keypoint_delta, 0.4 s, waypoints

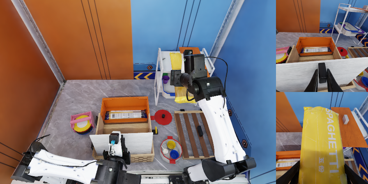R 198 475 510, 1 56 83, 100 0 -1, 76. L -77 622 261, 10 31 95, 99 -7 -8, 17. Camera 891, -1 76 65, 100 1 0

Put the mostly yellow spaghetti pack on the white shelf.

R501522628537490505457491508 L500500500494500501505500500
